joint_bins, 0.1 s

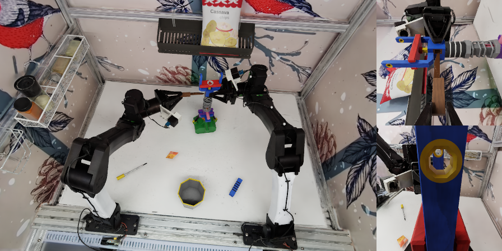R joints 11 131 111 14 -89 -9, 485 -46 278, -15 99 -1, 99 15 2, 32. L joints -12 99 60 41 45 89, 449 84 278, 55 -84 -1, 0 1 -100, 14. Camera -92 14 935, 53 3 -85, 8 -100 1

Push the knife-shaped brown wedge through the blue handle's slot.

128 128 128 129 128 129 0 127 128 128 128 127 128 0
